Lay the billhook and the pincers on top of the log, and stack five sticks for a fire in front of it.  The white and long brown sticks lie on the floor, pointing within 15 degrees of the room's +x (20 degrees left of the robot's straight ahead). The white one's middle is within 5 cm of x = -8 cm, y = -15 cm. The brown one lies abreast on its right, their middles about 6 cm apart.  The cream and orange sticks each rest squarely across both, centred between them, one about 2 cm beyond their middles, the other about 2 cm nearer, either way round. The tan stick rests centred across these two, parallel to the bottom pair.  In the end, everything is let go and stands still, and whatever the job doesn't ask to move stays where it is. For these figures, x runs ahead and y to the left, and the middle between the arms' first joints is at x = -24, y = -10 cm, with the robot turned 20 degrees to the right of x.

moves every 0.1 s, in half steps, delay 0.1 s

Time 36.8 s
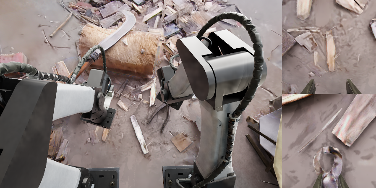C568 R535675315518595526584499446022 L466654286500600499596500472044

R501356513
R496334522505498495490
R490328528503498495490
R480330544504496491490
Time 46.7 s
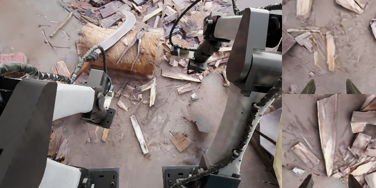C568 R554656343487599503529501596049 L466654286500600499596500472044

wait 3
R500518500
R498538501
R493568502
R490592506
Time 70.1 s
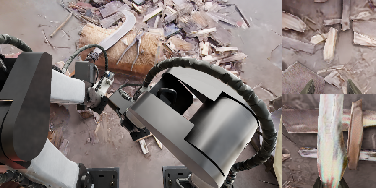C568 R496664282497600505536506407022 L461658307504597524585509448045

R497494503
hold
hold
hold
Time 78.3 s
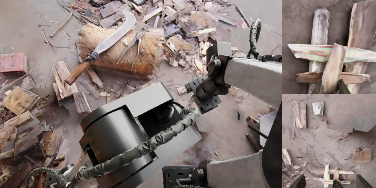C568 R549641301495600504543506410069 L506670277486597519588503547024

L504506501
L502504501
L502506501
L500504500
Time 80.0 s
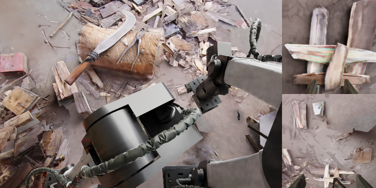C568 R549641301495600504542506410069 L506670277487597520588502547038

L502384499500500500523
L497364495497500503523
L491378494497500505521
L487400494494500507510
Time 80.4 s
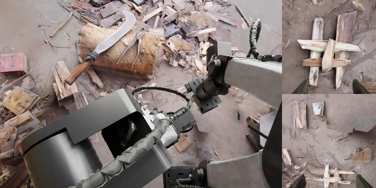C568 R549641301495600504542506410069 L509653278491597522588497547063

L480444489494500509505
L480472489493500511500
L488486491494500507500
L499486498
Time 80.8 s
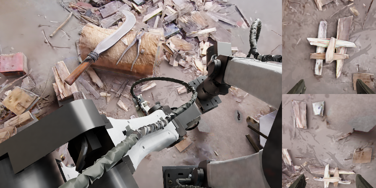C568 R549641301495600504542506410069 L507645277488597520588501547070

L506486502
L509486504
L509488504
L506492502
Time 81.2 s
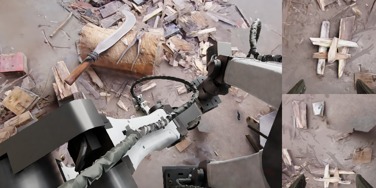C568 R549641301495600504542506410069 L507644277487597520588503547070

L502494499
hold
hold
hold
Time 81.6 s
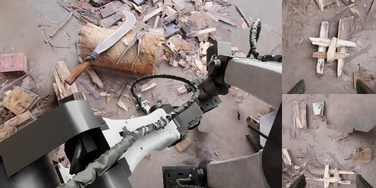C568 R549641301495600504542506410069 L507643277487597520588502547070

hold
hold
hold
hold
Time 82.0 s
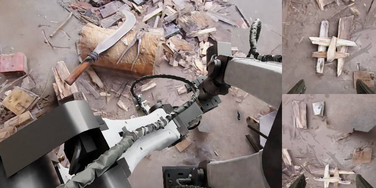C568 R549641301495600504542506410069 L507643277487597519588502547070

hold
hold
hold
hold
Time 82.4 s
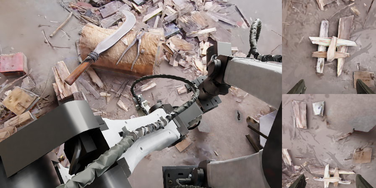C568 R549641301495600504542506410069 L507643277487597519588502547070

hold
hold
hold
hold
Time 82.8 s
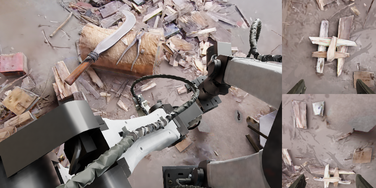C568 R549641301495600504542506410069 L507643277487597519588502547070

done
